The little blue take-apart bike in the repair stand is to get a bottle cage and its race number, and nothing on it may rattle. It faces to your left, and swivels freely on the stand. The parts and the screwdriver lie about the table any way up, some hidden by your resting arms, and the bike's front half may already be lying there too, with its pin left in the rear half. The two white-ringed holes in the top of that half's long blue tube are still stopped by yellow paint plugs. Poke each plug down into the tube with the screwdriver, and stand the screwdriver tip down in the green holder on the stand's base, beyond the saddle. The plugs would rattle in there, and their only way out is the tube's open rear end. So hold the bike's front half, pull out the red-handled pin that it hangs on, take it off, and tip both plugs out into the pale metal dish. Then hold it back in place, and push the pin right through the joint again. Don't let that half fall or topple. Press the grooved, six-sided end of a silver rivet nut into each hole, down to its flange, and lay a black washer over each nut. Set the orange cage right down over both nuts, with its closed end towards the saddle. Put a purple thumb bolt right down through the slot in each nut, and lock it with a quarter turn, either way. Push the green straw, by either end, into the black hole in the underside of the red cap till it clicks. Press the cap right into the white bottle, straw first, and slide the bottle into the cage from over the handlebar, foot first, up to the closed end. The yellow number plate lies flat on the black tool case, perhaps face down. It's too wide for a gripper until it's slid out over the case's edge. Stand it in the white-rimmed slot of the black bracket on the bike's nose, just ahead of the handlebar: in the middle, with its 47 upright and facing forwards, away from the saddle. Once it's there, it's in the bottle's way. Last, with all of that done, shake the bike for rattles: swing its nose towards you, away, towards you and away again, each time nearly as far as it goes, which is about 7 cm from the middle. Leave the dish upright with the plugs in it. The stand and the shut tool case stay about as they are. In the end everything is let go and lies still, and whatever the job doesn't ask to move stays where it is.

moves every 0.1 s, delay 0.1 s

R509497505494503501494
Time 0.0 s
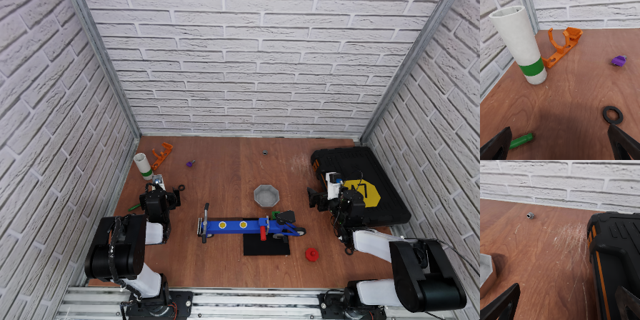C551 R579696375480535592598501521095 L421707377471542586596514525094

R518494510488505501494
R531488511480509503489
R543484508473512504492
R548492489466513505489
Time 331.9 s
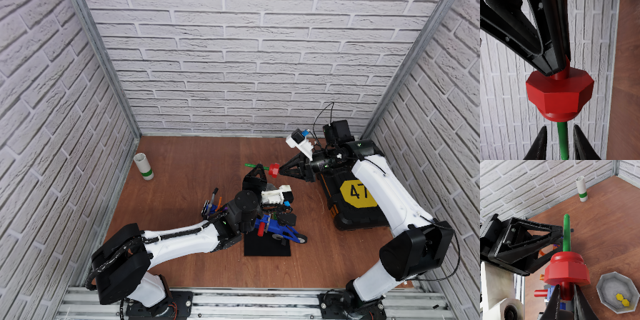C551 R533650359411546506525536590014 L518650364527501596499600500025

R502499500 L497499501
R501499500 L497499501
L492500488500498501500
L488500475
L466502481495492507507
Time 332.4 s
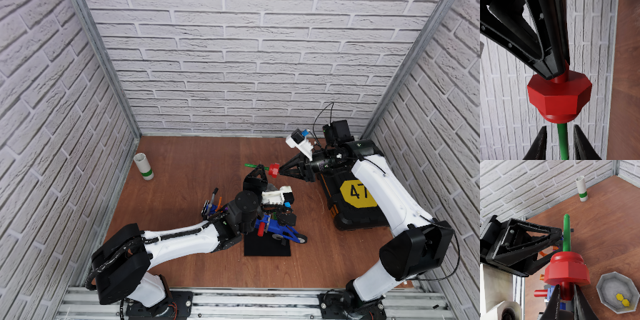C551 R533650359411546506525536590014 L519650362528501596498600500025

L444503496491485513507
L428508516487478519507
L423517526484476523500
L427526530481477524506
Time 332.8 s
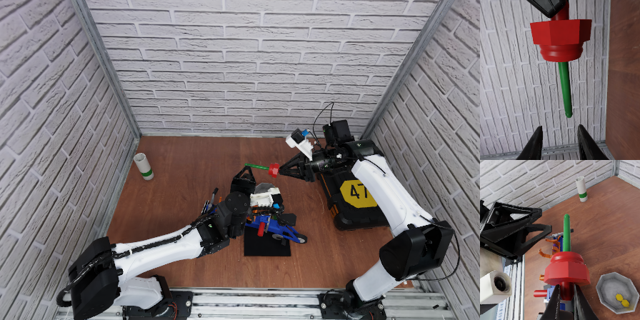C551 R533650359411546506525536590014 L505648361517509598489599493034

L430531529479478524505
L433534528478479523507
L437536528478480523500
L439541529476480522506
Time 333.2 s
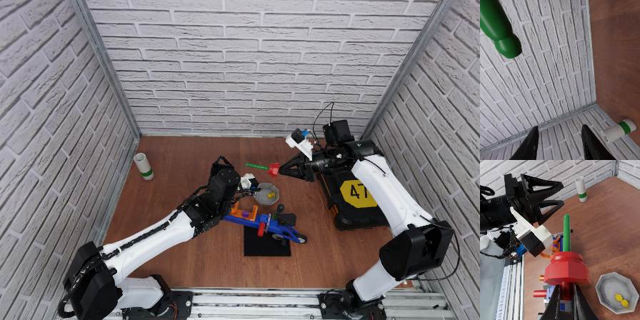C551 R533650359411546506525536590014 L481655374487529595472591468044

L440543529475480522500
L440540529475480521508
L440537528475480521507
L439536526475480521507
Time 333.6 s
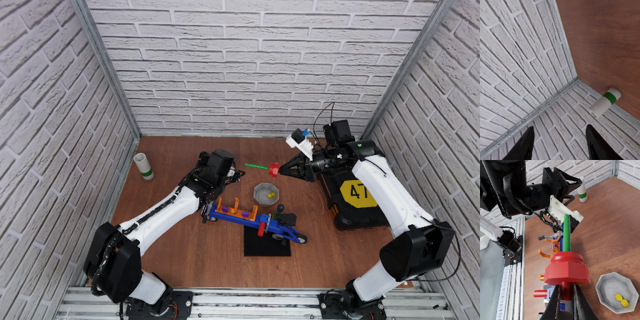C551 R533650359411546507525535590014 L463667386461545580466574442053

L438534524474480522500
L436534521472480524506
L434533518471480525500
L432532513470480526500
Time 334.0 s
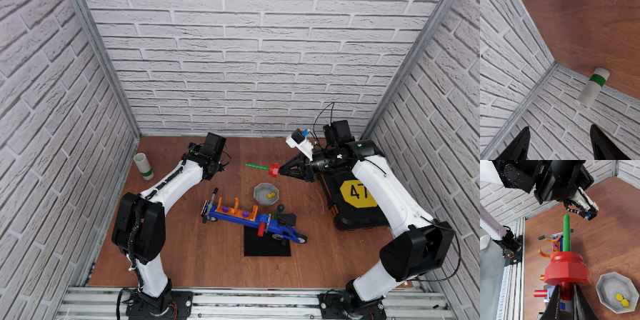C551 R533650359411546506525536590014 L446677399438552558469552420061

L430531509469481527500
L428529503470482528500
L427527498470483528500
L427526493470485527500
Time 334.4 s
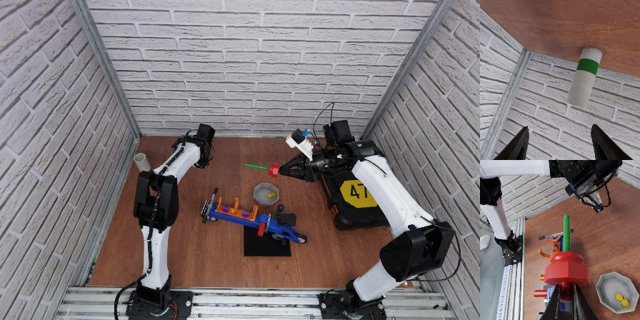C551 R533650359411546506525536590014 L425688406418548532479526406061

L428524492471486526500
L450514490477491520500
L472505489483495514500
L489496489488499510500
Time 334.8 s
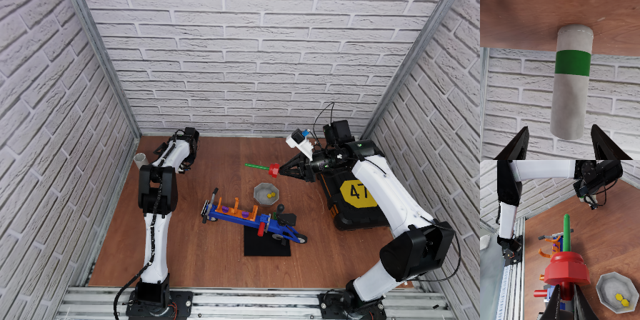C551 R533650359411546506525536590014 L407696406409539513489506401061

L498494492491500508500
L497496493492500507500
L496497493492500506500
L496501494493500505500
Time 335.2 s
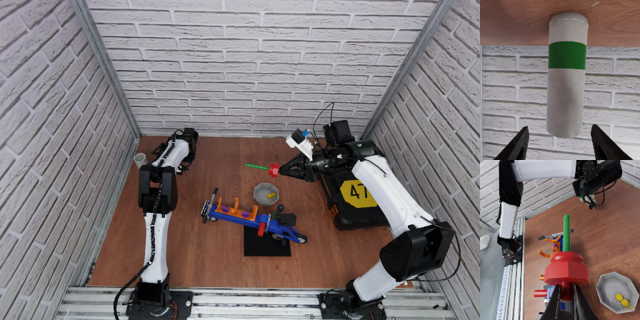C551 R533650359411546506525536590014 L407693405407535512488503401061

L497503495495500503500
L498504496496500502500
L499504497
L499505498
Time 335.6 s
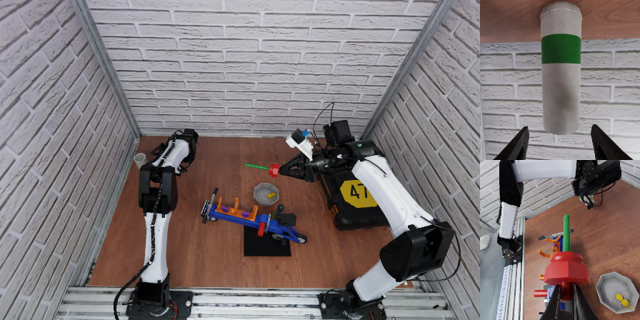C551 R533650359411546506525536590014 L407693404406533511488499401061

L499505498
L500504499
hold
hold
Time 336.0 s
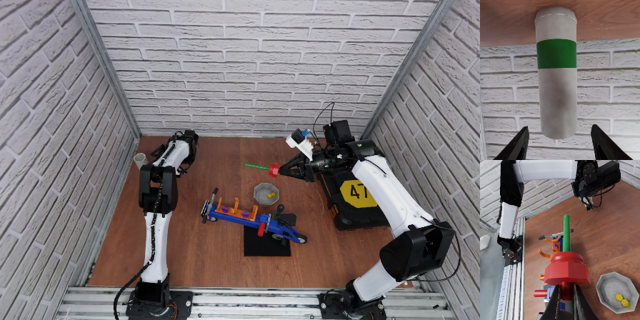C551 R533650359411546506525536590014 L407694404406533511488497401061

hold
L492502502501497499500
L486505503502496499500
L485505504502495499500
L483503502503495498500
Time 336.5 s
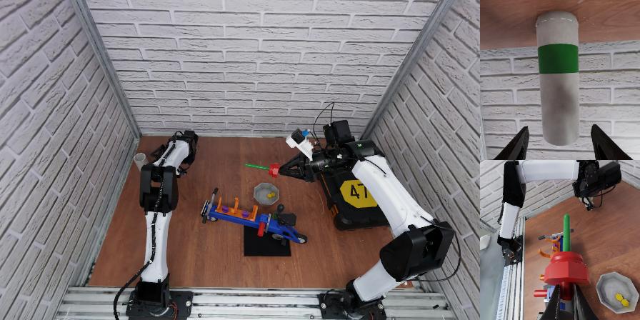C551 R533650359411546506525536590014 L405696404406533509489496401061

L485499503504496498500
L489498502503497498500
L492498503503498498500
L493500504503499498500
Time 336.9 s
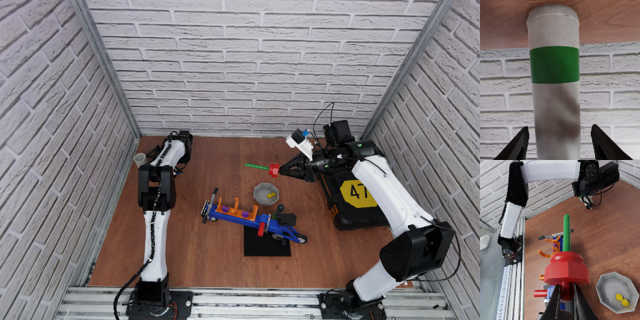C551 R533650359411546506525536590014 L401697404406533505493496400061

L492501503502499498500
L491502503502499498500
L491503502
L494503502
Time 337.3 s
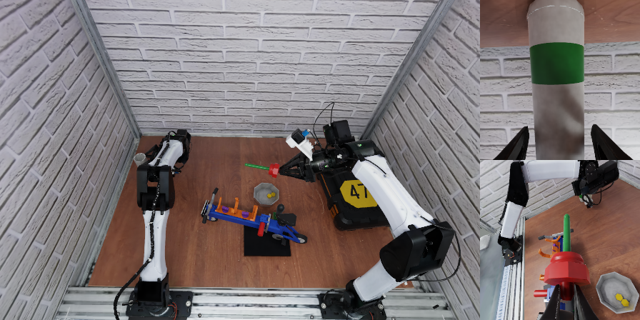C551 R533650359411546506525536590014 L398697405406533505494497400061

L497503502
L499501502502500498460
L499501502502500498460
L499501501502500498460
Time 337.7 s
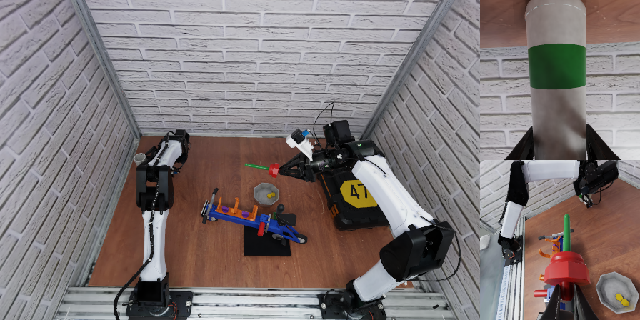C551 R533650359411546506525536590014 L398698405406532504494497400047

L499501501502500498460
L499501501502500498460
L499501501502500498490
L500501500502500497490
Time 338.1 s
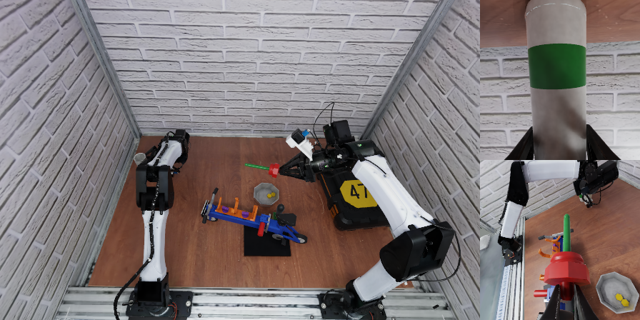C551 R533650359411546506525536590014 L398698405405532505494497400047

L500501500502500497490
hold
hold
hold
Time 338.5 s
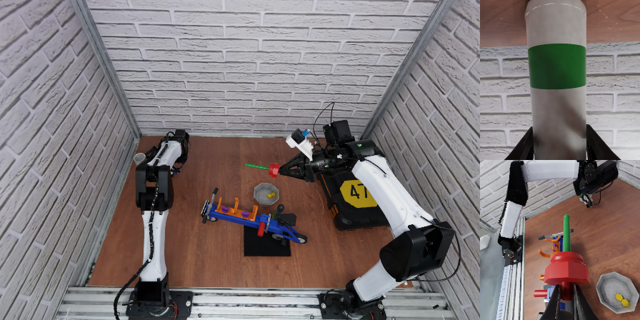C551 R533650359411546506525536590014 L397698405405532505494497400047

hold
hold
hold
hold
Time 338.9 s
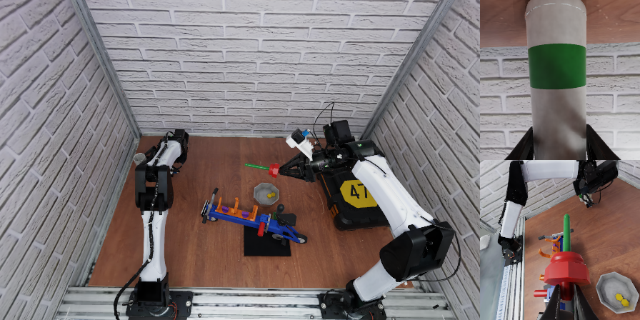C551 R533650359411546506525536590014 L397698405406533505494498400047

hold
R508504508500504500490 L501491501
R517507516500507500490 L501482501
R528499505500511502490 L515476499509499494490
R538486494501514505490 L530471498517498489490
